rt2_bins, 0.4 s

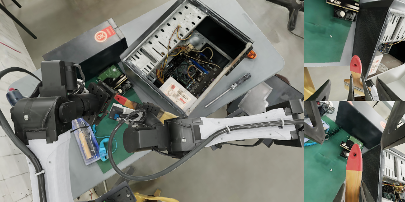R 272 16 236, 76 15 -63, 48 -78 40, 24. L 315 67 277, 6 -45 -89, 36 -82 44, 70. Camera 157 11 796, 17 -10 -98, -52 -86 0

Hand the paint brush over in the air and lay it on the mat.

0 128 128 128 128 128 128 255 128 128 128 128 128 128 60
